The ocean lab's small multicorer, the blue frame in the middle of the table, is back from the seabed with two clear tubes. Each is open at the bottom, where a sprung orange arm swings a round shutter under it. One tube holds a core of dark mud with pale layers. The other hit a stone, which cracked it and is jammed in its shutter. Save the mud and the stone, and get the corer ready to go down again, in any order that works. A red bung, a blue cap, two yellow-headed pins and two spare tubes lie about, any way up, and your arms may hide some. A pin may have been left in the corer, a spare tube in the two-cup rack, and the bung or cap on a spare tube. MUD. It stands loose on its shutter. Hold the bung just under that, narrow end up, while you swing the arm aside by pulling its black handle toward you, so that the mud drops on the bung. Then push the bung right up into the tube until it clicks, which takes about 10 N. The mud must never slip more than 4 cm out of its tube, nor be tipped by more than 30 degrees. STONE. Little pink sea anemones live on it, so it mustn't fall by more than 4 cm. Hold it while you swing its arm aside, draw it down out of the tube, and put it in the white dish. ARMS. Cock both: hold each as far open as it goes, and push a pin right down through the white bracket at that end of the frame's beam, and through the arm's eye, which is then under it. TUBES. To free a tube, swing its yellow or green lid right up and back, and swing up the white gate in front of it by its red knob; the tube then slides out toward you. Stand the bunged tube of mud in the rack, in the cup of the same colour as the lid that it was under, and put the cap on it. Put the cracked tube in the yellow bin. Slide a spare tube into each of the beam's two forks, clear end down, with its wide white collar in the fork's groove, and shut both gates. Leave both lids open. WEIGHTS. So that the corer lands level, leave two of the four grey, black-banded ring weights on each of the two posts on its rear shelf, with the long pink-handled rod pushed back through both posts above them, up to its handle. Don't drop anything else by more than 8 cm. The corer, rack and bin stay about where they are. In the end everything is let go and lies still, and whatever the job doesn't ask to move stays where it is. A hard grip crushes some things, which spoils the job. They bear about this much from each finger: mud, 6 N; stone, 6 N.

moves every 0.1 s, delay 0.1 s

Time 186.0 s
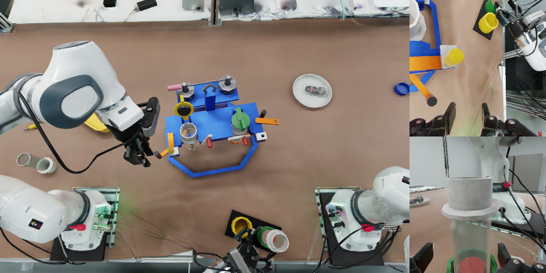C571 R559711227585515550551501414084e588627193 L458658283514589457505455411036e375571224

R517498500497504501500e509485497 L503474482503496529534
R513498498498503501500 L504475484504496529534
R510498496498502501500 L506478487505495529533
R509499495498502501500 L508479489506495528520
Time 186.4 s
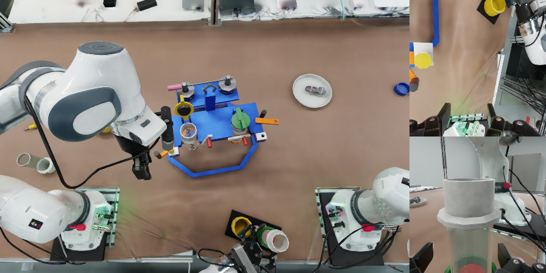C571 R561711228585515550550501413084e589626192 L460652275495592461520463409062e377571223

R508499495498502501500 L509480492507494528508
R508499496498503501500 L509481495508494527500
R508499496498503501500 L510481497510494526500
R508499496498503501500 L511482500511494525500
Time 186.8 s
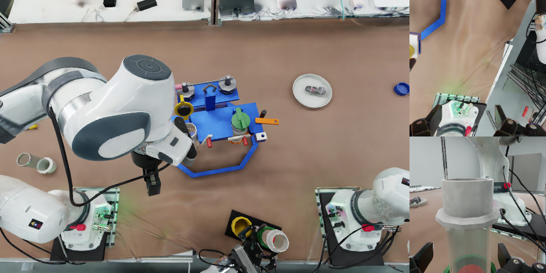C571 R561711228585515550550501414084e589626192 L463648268475592470535479408070e383569227

R508499496498502501500 L512482501513493524500
R508499495498502501500 L512483503514493523500
R507498496 L513484504516493521500
R506498496 L514485505517493520500
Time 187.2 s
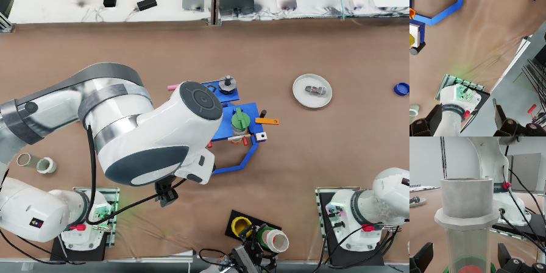C571 R561711228585516549550501413084e590626192 L467645264457588482544504410070e389568234

R505499496 L515486506518493518500
R505499496 L515487507519493516500
R505499497 L516489509519493514500
R504499497 L517490511520493512500
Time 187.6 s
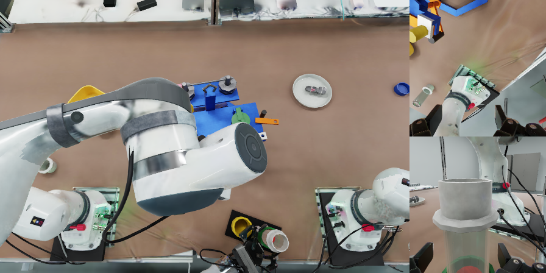C571 R562711228586516549550501413084e590625192 L470643262444583498548531418070e396567244

R504500497 L518492512521493510500
R504500497 L519494512521494509500
R504500497 L520497511521494507500
R504500497 L520501511522495505500
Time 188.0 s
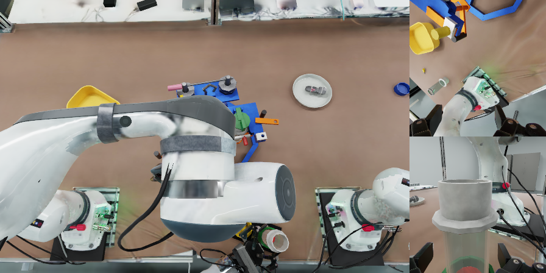C571 R562711228586516549549500413084e590625192 L473642263437576514550554433070e404568257

R504500497 L520503512523495503500
R503500497 L519504514524495502500
R503499497 L518504516525495500500
R502499498 L518504517526496499500
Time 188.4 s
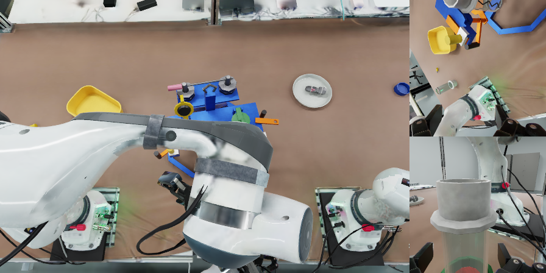C571 R562711227586517548549500413084e590624192 L478645263435570529553569451070e412572264

R502500498 L517506518526496497500
R501500498 L517507519526496496500
R501501498 L516508520526496495500
R501501499 L516510521525496494500
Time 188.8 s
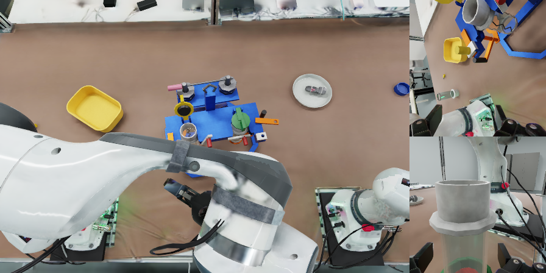C571 R563711227586517548549500413084e590624192 L482647265438564545559576473070e417574264

L515512522525496492500
L514514523525497491500
L513516524525497490500
R501500498 L513519524525498489500
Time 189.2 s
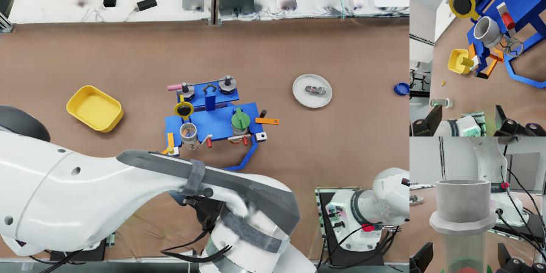C571 R563711227586517548549500413084e590624192 L485651268442558557568573495070e420576263

R501500498 L513521525524499487500
L513522525524499486500
L512522526523500485500
L512521527523500485500
